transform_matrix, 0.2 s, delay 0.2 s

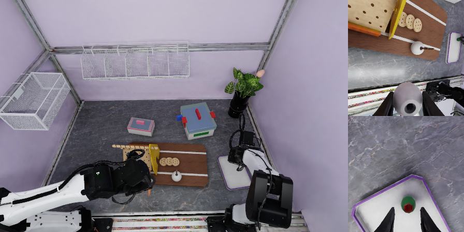R 286 -383 33, 34 -12 -93, -34 -94 -1, 35. L 130 36 176, 33 -42 -84, 12 -87 48, 37. Camera -118 -63 881, 64 -1 -77, -2 -100 -1
right matrix: 0.877 -0.341 0.339 0.286 -0.321 -0.940 -0.117 -0.383 0.359 -0.006 -0.933 0.033; gripper: 0.035
left matrix: 0.936 0.122 0.330 0.130 0.262 -0.868 -0.421 0.036 0.235 0.481 -0.845 0.176; gripper: 0.037

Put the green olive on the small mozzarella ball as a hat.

right matrix: 0.874 -0.341 0.346 0.288 -0.320 -0.940 -0.119 -0.385 0.365 -0.007 -0.931 0.022; gripper: 0.034
left matrix: 0.936 0.122 0.330 0.130 0.262 -0.868 -0.422 0.036 0.235 0.481 -0.845 0.176; gripper: 0.000
